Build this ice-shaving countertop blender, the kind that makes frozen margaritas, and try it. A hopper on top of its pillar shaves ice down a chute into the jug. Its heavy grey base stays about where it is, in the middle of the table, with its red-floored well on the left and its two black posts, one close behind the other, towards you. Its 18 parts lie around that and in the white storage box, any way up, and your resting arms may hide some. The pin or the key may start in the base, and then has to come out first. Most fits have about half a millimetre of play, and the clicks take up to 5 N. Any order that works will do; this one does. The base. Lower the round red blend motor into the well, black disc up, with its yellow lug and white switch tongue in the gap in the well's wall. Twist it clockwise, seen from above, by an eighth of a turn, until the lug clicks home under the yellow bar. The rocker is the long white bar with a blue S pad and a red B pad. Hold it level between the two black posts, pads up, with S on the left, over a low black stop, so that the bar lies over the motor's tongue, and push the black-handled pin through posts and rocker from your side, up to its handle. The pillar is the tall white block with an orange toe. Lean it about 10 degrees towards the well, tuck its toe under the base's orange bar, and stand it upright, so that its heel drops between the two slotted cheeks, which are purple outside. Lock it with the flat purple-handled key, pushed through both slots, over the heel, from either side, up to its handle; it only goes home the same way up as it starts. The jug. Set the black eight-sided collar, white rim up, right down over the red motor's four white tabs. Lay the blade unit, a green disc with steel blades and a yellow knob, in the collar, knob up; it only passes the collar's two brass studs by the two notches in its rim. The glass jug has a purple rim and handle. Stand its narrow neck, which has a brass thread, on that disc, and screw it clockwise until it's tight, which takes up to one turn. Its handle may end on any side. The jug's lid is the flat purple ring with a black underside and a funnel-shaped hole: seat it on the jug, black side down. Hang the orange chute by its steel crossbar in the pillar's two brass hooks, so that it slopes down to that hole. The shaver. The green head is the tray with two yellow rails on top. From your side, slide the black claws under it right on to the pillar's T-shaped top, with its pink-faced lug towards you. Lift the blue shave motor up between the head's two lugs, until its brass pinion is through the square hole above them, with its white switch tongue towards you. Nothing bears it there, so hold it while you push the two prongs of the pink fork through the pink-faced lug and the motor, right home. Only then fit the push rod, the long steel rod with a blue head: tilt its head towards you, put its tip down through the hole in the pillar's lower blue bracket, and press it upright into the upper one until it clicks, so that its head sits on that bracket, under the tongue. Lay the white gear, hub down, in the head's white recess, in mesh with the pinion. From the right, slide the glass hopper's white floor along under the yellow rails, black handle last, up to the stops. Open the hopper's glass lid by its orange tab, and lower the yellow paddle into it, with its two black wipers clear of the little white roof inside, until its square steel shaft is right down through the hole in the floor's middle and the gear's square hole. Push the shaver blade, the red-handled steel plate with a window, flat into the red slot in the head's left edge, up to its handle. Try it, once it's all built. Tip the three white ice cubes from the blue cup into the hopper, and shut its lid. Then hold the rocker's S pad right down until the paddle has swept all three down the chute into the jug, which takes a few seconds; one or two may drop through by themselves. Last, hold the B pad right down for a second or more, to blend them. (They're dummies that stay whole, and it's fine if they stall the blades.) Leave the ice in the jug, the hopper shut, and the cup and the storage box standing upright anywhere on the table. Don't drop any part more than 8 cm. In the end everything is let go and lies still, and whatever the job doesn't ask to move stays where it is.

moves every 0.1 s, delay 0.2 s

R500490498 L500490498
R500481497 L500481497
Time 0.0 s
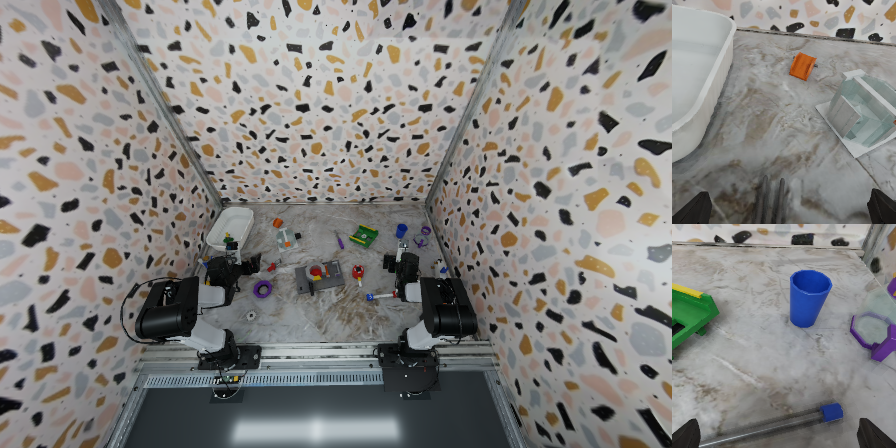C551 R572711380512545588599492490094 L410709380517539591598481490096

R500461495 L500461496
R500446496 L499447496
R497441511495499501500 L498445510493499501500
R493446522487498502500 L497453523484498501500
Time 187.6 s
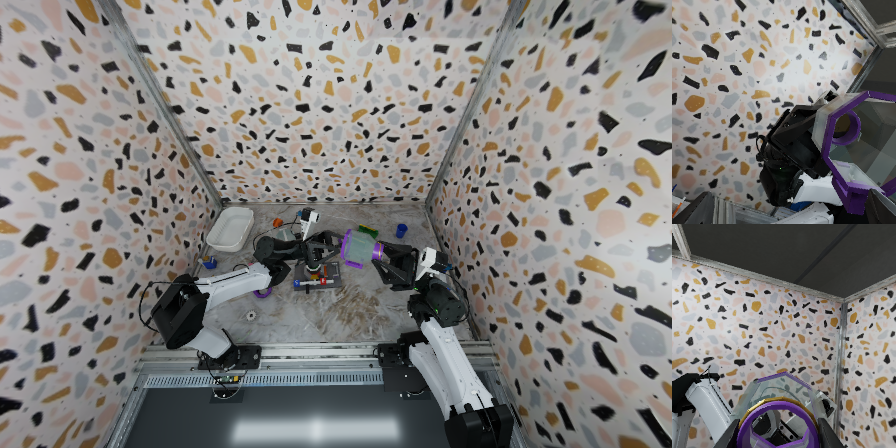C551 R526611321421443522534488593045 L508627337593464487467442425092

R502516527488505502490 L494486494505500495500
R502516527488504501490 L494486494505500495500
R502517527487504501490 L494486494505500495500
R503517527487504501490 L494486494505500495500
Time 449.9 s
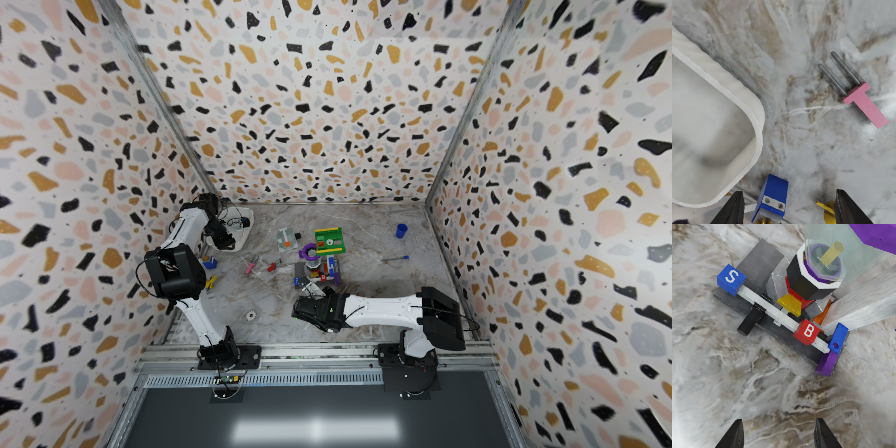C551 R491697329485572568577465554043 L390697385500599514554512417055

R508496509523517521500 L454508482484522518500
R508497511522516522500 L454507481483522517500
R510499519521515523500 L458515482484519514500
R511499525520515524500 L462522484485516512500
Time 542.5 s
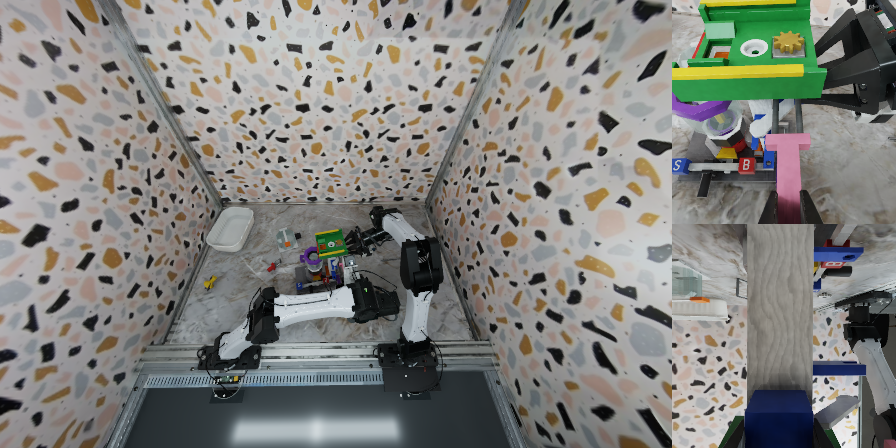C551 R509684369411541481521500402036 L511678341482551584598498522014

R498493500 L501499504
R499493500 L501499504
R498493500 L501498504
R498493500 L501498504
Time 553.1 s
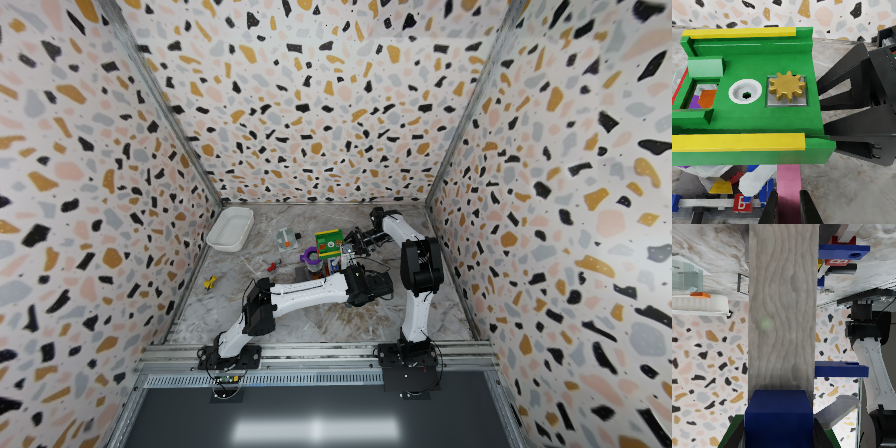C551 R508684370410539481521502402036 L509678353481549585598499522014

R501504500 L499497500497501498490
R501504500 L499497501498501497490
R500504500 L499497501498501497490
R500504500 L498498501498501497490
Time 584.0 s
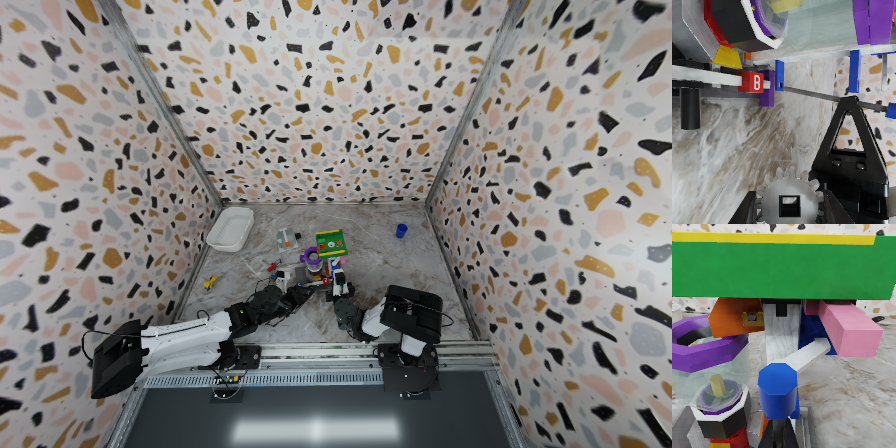C551 R503693350480505598598501520005 L480697331571548552547413515040

R502506499
R502507499
R502507499
R502507499
R502507499
R501507499
R501505499
R500503500
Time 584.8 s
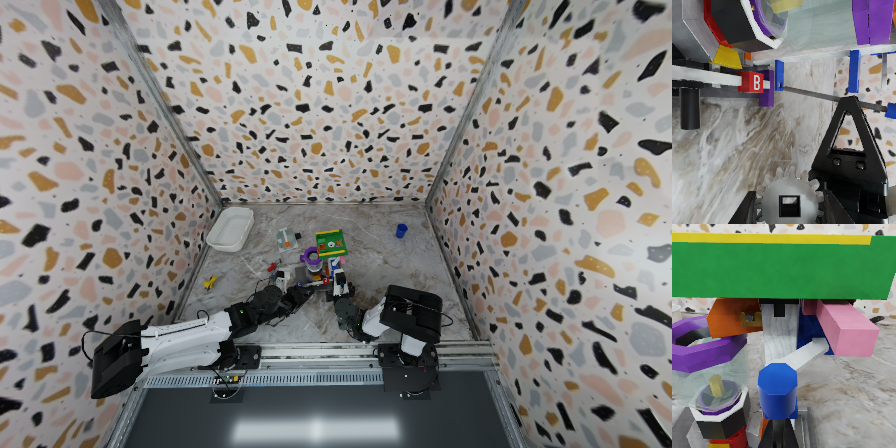C551 R503694350481505598598501519005 L480697331571548552547413515040

R500502500
hold
R501502500
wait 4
R501501500
R500500499501499499495
hold
R499500500503498500495
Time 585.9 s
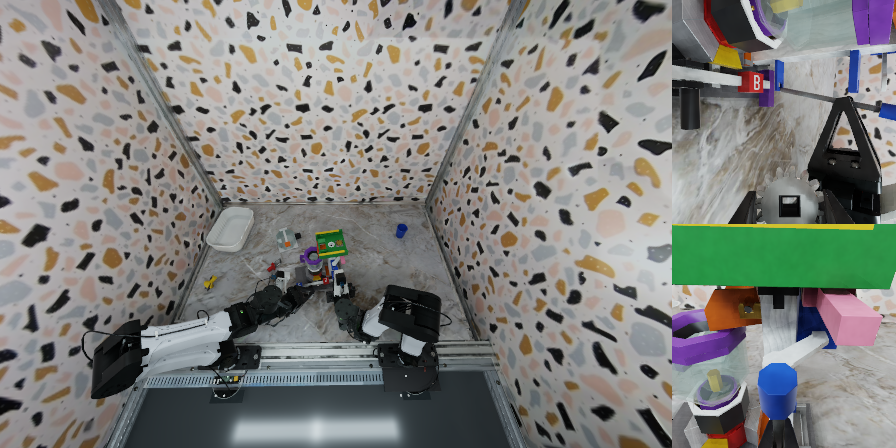C551 R503695350480506598598501520005 L480697331571548552547413515040

R499499501503498500495
R499499501503499500495
hold
hold
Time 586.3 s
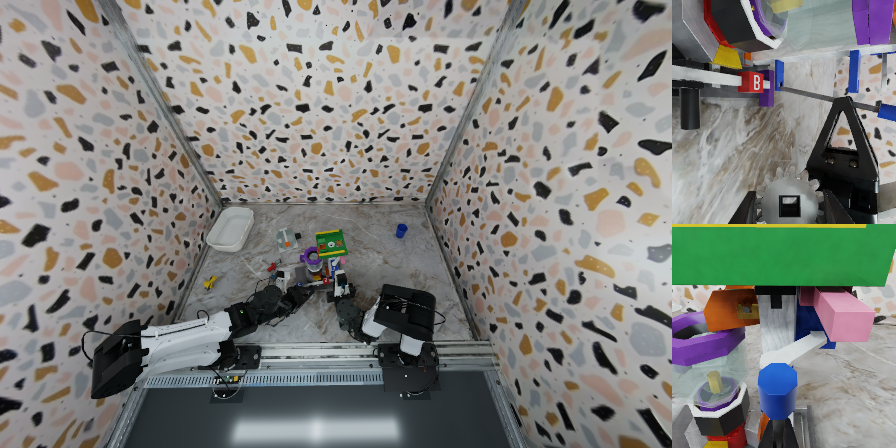C551 R503695350479504598598502520005 L480697331571548552547413515040

hold
hold
hold
hold
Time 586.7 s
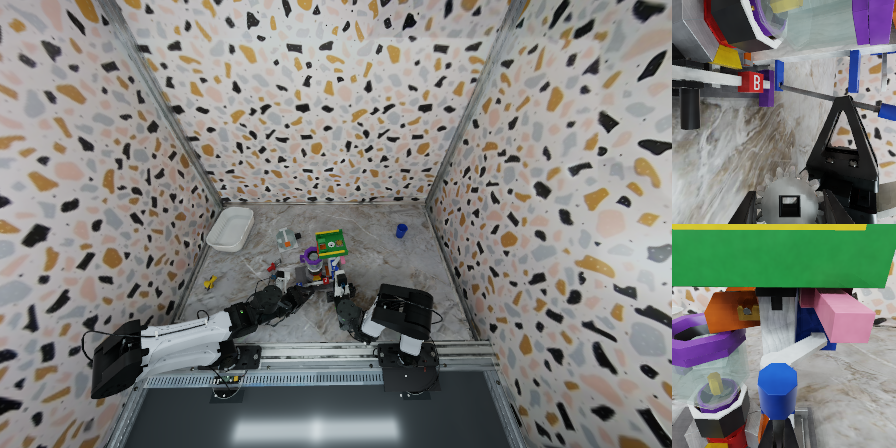C551 R503695350479503598598502521005 L480697331571548552547413515040

hold
hold
R498501500
R497501501500499500495
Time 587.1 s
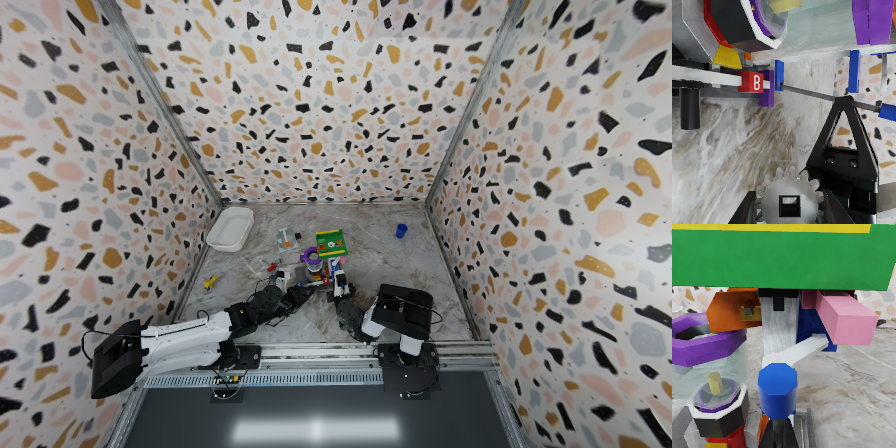C551 R503695350479503598598501521005 L480697331571548552547413515040

R497501501
R497501501
R497502501
R497503502
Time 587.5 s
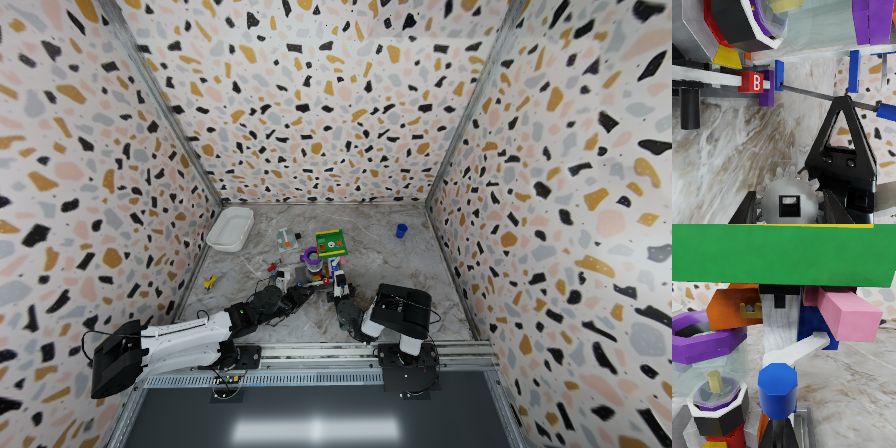C551 R503695350479503598598500521005 L480697331571548552547413515040

R497504502
R497505502499499500495
R497506502498498500495
R496506502497498500495
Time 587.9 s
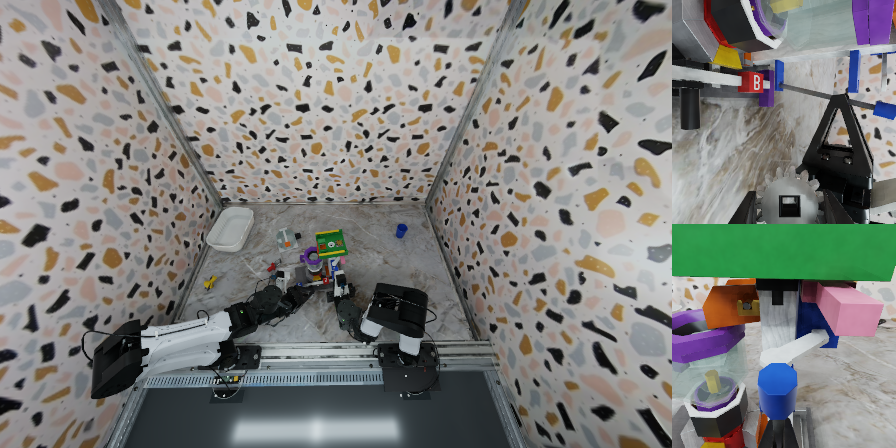C551 R503696351479502598598500521005 L480697331571548552547413515040

R497507502497499500495
R497508502496499500495
R497508502496499500495
R497509503496499499495
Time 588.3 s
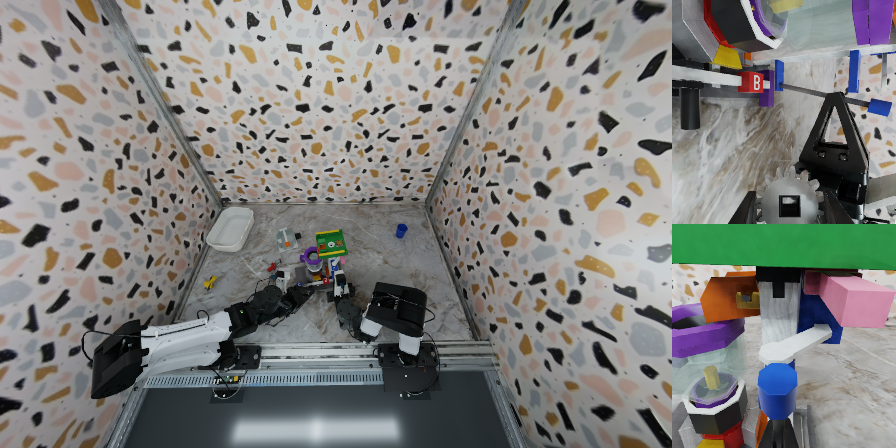C551 R503697351478504598598500522005 L480697331571548552547413515040

R496509502497499499495
R497508502
R497507501
R500500500500500500495
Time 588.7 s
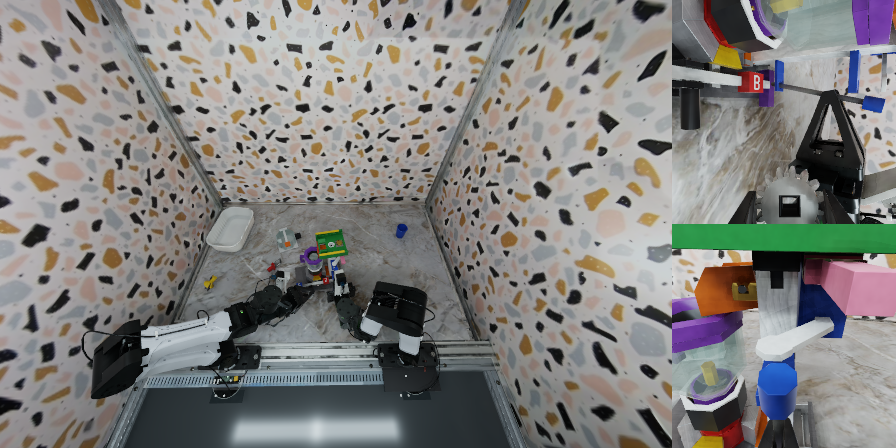C551 R503699352478506597598500522005 L480697331571548552547413515040

R500500500
hold
hold
hold
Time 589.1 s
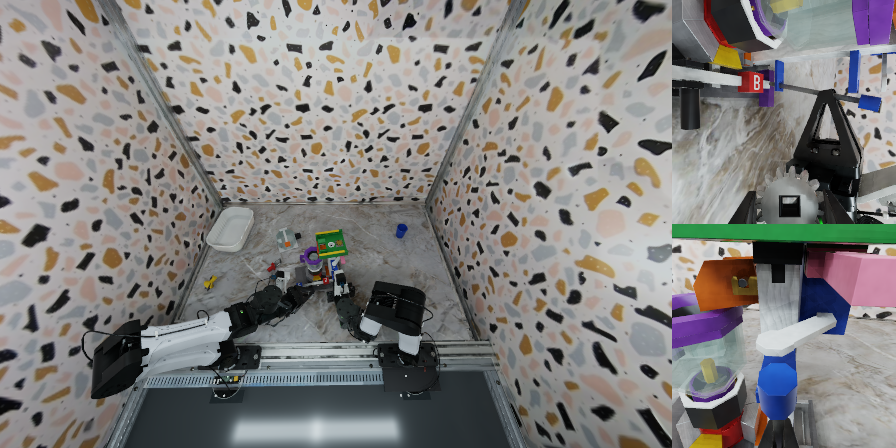C551 R503699352478506597597500522005 L480697331571548552547413515040

hold
R499501500
R499501501
R499502501
R499501502499501500495
R499501502
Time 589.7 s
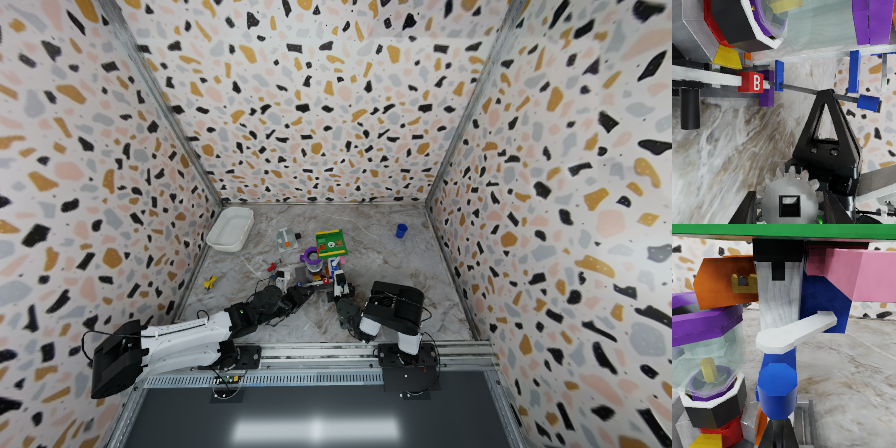C551 R503700352478506597597500522005 L480697331571548552547413515040

R498501502498500500495
R498501502
R498501502497500500495
R498500501
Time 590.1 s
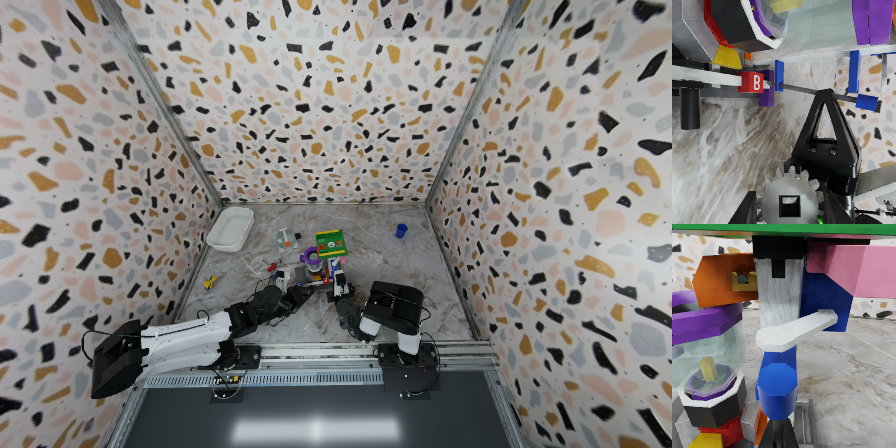C551 R503700352478506597597500522005 L480697331571548552547413515040

R499499501
R499499501
hold
hold
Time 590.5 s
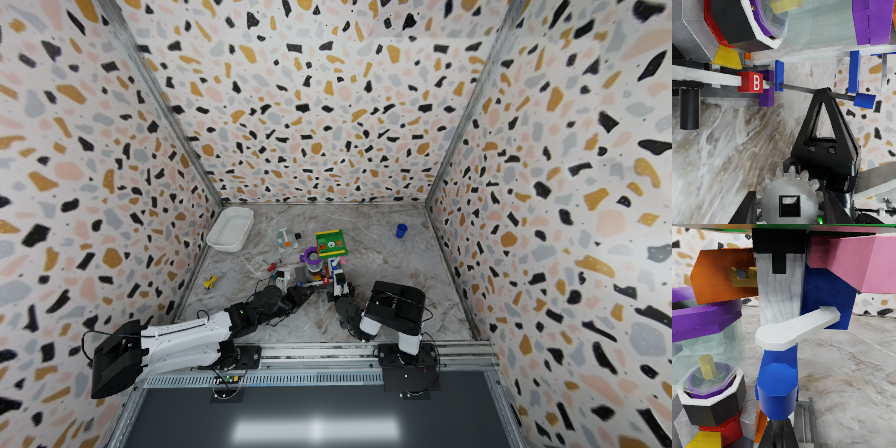C551 R503700352478508597597500523005 L480697331571548552547413515040

hold
hold
hold
hold
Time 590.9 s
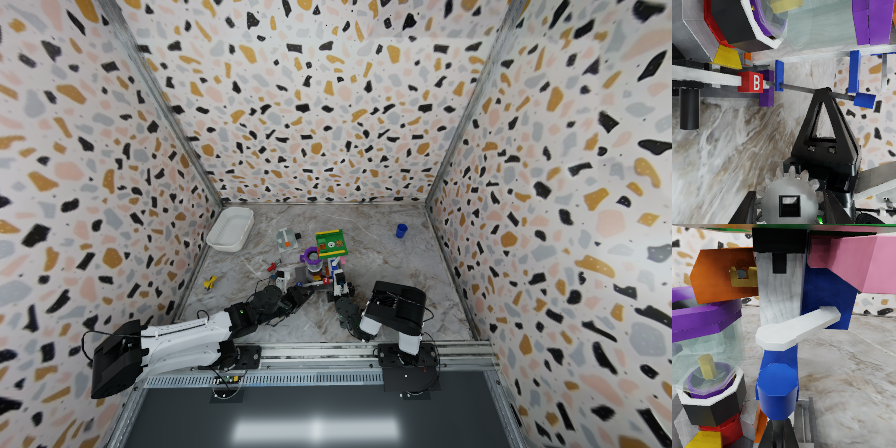C551 R503700352478508597597500523005 L480697331571548552547413515040

hold
hold
hold
R499499500501502500495
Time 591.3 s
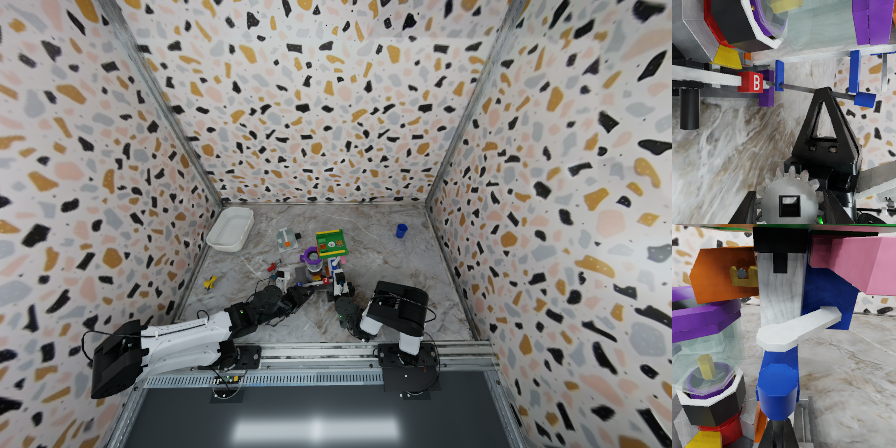C551 R503700352478509597597500522005 L480697331571548552547413515040

R499498500501503500495
R499498500501503500495
R500497500
R501497501
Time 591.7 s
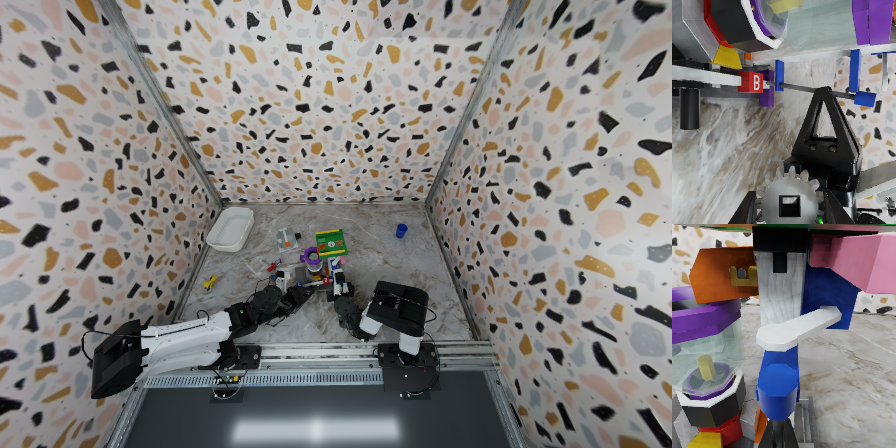C551 R503700352479509597598500522005 L480697331571548552547413515040

R501497501500502500495
R500497501499501500495
R500497502498501500495
R500497502498501500495
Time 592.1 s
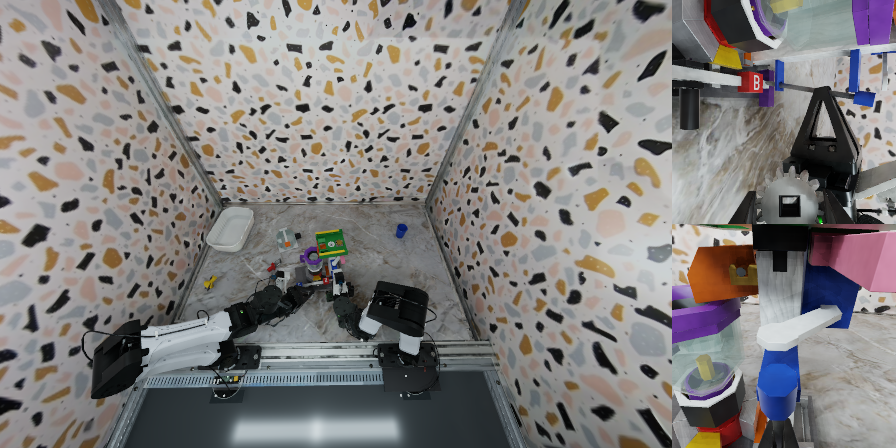C551 R503700352480510597598499521005 L480697331571548552547413515040

R500498502497501500495
R499498502497500500495
R499498502497500500495
R499498503497500500495
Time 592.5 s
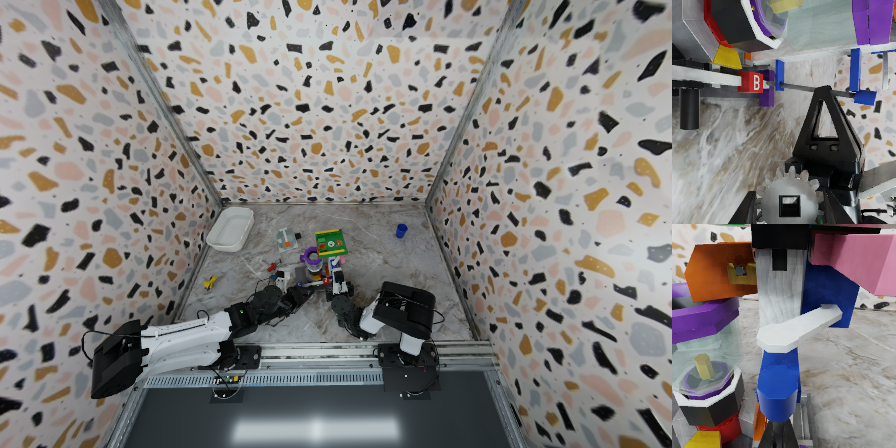C551 R502700353480513597598499520005 L480697331571548552547413515040

R499498504496500500495
R499498504497500500495
R500500500500500500495
R500500500500500500495
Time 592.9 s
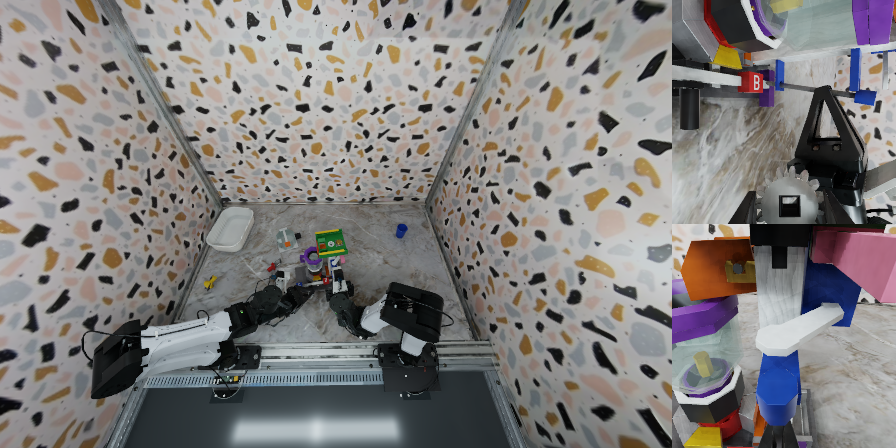C551 R502700353480517597598499520005 L480697331571548552547413515040

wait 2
R500499499
R500499497
R500498497
R501498498
R501497498
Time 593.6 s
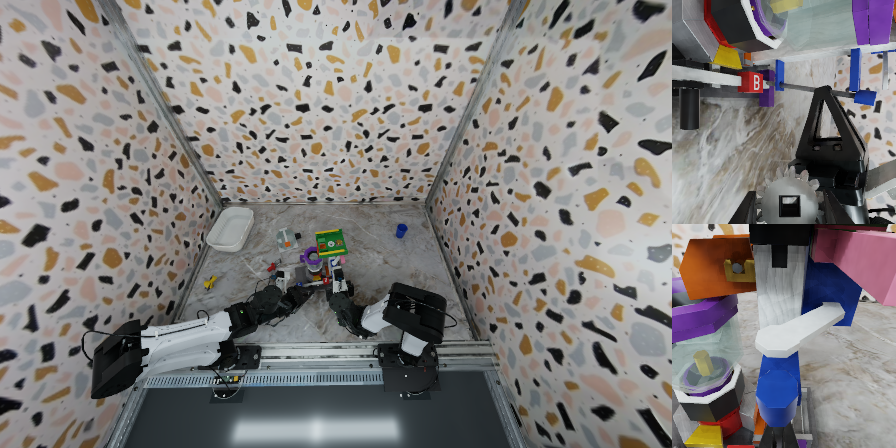C551 R503700352480518596598499520005 L480697331571548552547413515040

R501497499
R501497499
R501497499
R501497499
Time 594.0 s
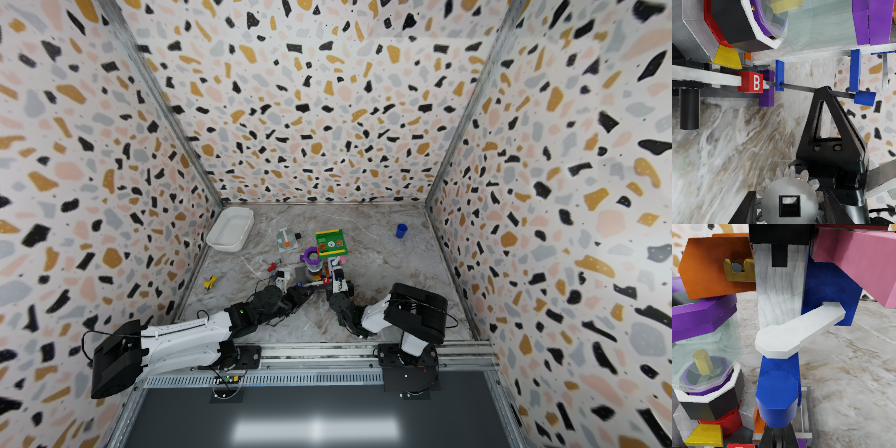C551 R503700352480518596598499520005 L480697331571548552547413515040

R501497499
R501497499
R501497499
R501497499
R501498499
